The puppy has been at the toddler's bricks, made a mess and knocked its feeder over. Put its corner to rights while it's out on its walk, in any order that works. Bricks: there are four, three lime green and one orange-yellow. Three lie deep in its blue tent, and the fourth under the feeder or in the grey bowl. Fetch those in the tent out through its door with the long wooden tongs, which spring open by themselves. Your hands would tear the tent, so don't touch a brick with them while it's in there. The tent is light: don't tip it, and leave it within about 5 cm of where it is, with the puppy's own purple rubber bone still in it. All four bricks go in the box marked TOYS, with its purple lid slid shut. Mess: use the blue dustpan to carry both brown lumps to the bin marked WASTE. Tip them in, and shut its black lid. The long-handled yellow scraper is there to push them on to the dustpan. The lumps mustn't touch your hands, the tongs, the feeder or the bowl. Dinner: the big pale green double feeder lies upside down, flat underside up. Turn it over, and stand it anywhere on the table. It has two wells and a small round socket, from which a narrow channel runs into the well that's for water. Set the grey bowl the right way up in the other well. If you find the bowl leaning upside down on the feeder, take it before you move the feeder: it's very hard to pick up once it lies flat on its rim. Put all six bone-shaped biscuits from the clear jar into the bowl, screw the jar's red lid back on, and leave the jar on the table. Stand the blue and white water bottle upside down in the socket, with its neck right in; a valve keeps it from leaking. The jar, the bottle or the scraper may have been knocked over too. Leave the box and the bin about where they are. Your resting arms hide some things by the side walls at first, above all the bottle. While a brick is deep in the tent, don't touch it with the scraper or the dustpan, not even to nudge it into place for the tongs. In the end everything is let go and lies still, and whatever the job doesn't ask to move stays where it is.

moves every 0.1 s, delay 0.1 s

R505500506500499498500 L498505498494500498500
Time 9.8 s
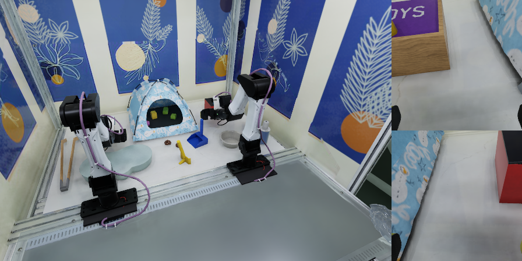C533 R522647525457542580590513541093 L394650473480546587598505520093

R510500512500498497500 L497511495489500496500
R526496531500499495487 L489504499485499494487
R536489547502500495487 L480491505484497493487
R543482559504500494483 L472477511485496493482
R543481560504500494489 L472472511485497493489
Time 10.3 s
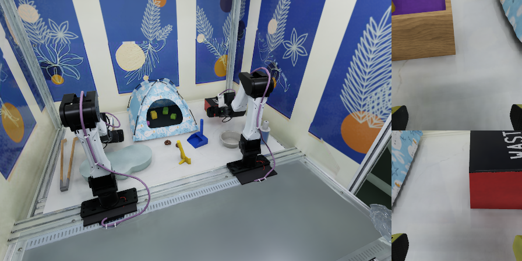C533 R533646535464544582593509536079 L390652473480560578597503523078

R541484556503499494486 L474474508484497493484
R539486553502499495491 L475479506483497492490
R532488545502499496490 L477487505483498492486
R527490538502499497494 L479492504483498492491
R516492526501498498495 L482493503486499494490
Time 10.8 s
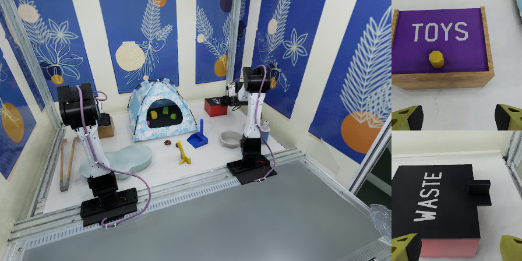C533 R551639557472542587596502530059 L376639481478570568596501530055

R511493519501498498500 L485491504489499495494
R504495511 L489492504493500497495
R501497508 L491493504496500498500
R500498505 L495496501497501498500
R500498506 L496497500
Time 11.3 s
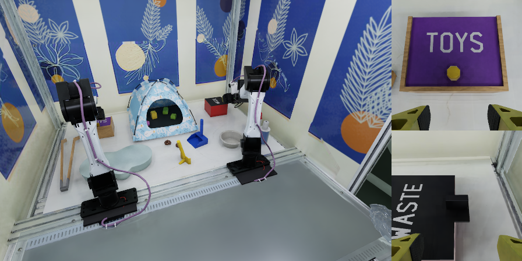C533 R555638562474542587596500529057 L371635484479576561595500532045

R500496506 L497497500
R500496506 L497497501
R500496505 L497496502
R500498502 L498496502
L499498501
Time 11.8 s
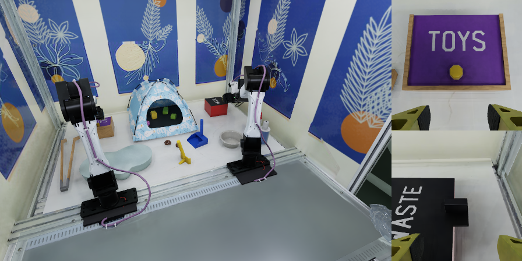C533 R555637563472541587595499530057 L370635484480577560595500531045

hold
hold
hold
hold
hold
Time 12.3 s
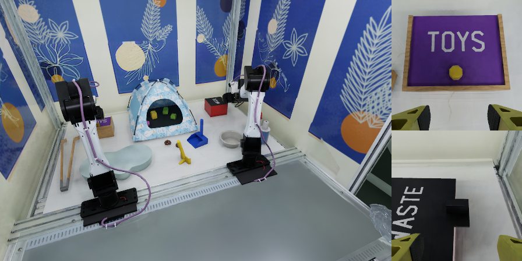C533 R555637563472541587595500531057 L370635484481578560595499530045

hold
R499503507 L497501505501499501500
R497505513501502500500 L495504510502499502500
R492511523 L492513517
R488513529 L489520523503499502500
R488509530502502500500 L488520527504499502500
R486504526 L489517527505499503500
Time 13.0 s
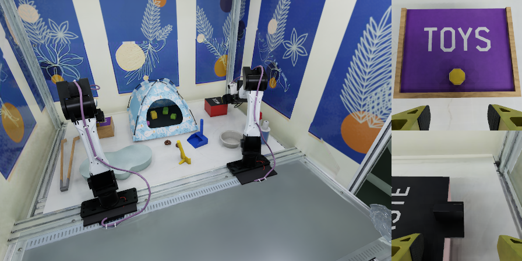C533 R555643570472543586595500531057 L369642487482580558595499530045

R488499518503501501500 L491509525505499503500
R491500513 L493504523506499503500
R493500507 L494500519505499503500
R493500504 L497503513503499502500
R494501502 L498500510503499502500
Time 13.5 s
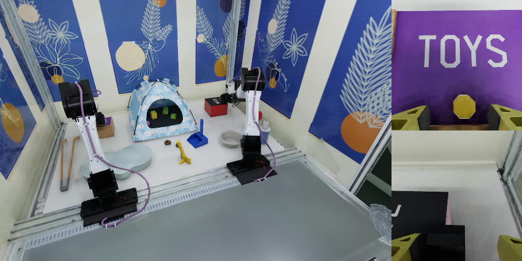C533 R553644576471542586595499532057 L366648492482579558595499530045

R494500502 L499498508503499502500
R494500502 L499498507503499502500
R494500502 L499498507503499502500
R497500501 L499498507503499502500
L500498507503499502500
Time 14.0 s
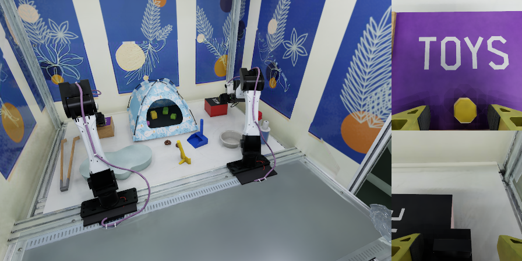C533 R551644576472541587595500531057 L366648493482579558595499530045

L499498506503499502500
L500499504
L501500502
L502503500
L501504498
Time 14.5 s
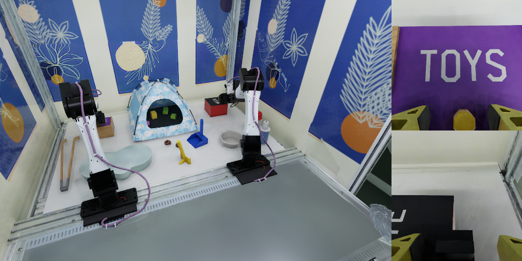C533 R551644576472541587595500531057 L365647495481576561595500531045

L501505497
L501505496
L501505496
L501504497
L501503498
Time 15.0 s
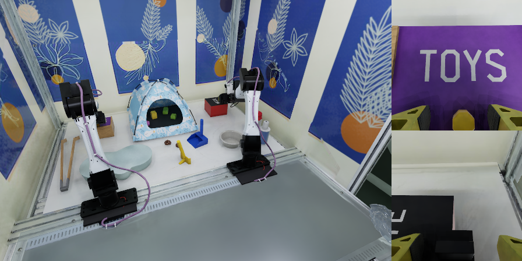C533 R551644576472541587595500531057 L365647495480577561595500531045

L501502498
L501502498
hold
hold
hold
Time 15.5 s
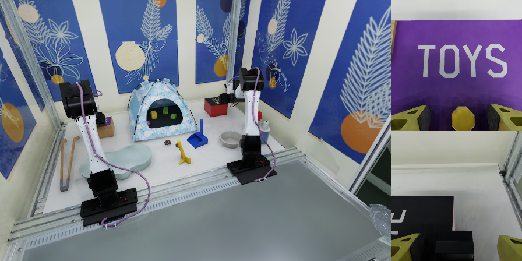C533 R551644576472541587595500531057 L366648495481577561595500531045

hold
R500501499500500500460 L500499500500500500463
R500501499500500500460 L500499500500500500463
R500501499500500500478 L500499500500500500481
R500501499499500500490 L499499500500500500493
R500501499499500500490 L499499500500500500493
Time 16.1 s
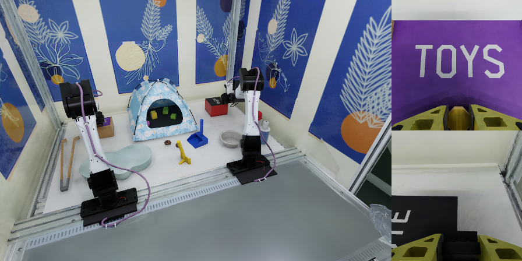C533 R551644576472541587595500531026 L366648495481577561595499531016

R500501499499500500490 L499499500500500500493
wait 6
R501498499501501494490 L499499503
R503496499502501488490 L498500505499499500490
R503486498504502479490 L495500513
R502477498507502470490 L492501521498499499490
R500469497509503464490 L491501525
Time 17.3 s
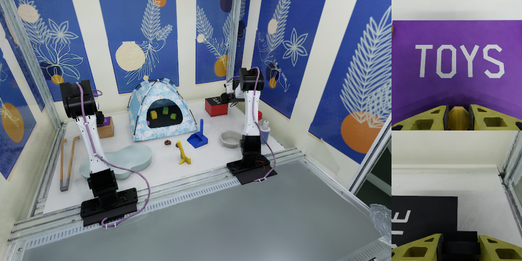C533 R550642576474540588595494531026 L365648497481577561595499531016

R497467496510503462490 L491501525
R495467494510503462490 L491501524
R493468493510503462490 L491501524
R490469492510502463490 L491501523
R489470491510503463490 L492501521
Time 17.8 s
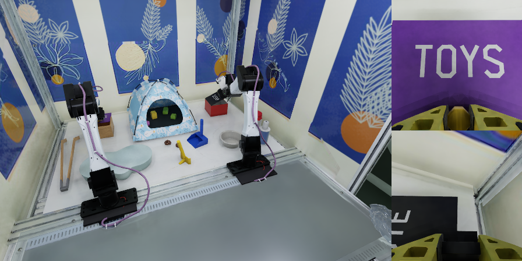C533 R546630576490536593585455527026 L361648509481577561595500530016

R487471490510503464490 L493500517
R485472489510503464490 L494500514499499500490
R483474489510503465490 L495500509
R482475488511503465490 L496499506
R480477487511503466490 L496499504
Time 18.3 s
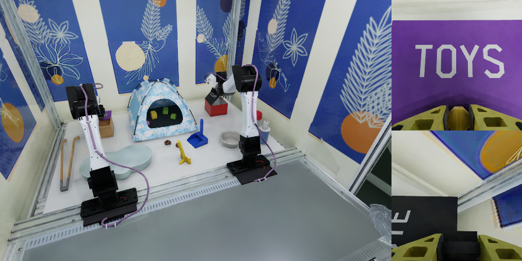C533 R538621573503526597561423519026 L359648516481577561595500530016

R479478487511503467490 L497499502
R478480487511503467490 L498499501
R477481488511503468490 L498499501
R476484489512503468490 L498499501
R475486490513503469490 L498499500
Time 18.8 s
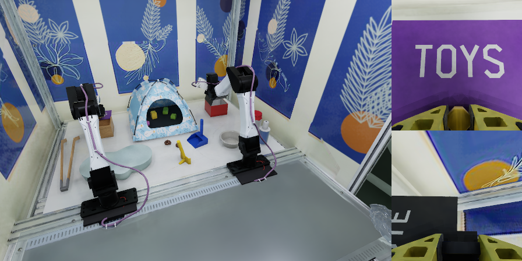C533 R527616569509512599527404509026 L359648516481577561595500530016

R475490490512503471490
R476493490511502473490
R479497491509502477490
R482499493508501481490
R487501495505500487490
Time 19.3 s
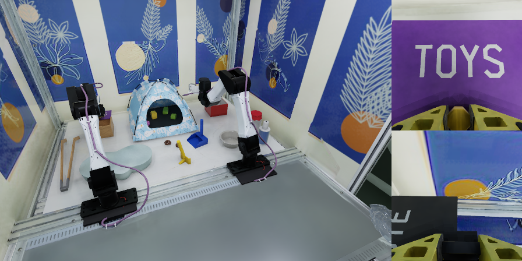C533 R517616566511498599494400499026 L359648516481578560595500530016

R490503496503500491490
R494502497502499495490
R495502498501499496490
R496502498
R496502499
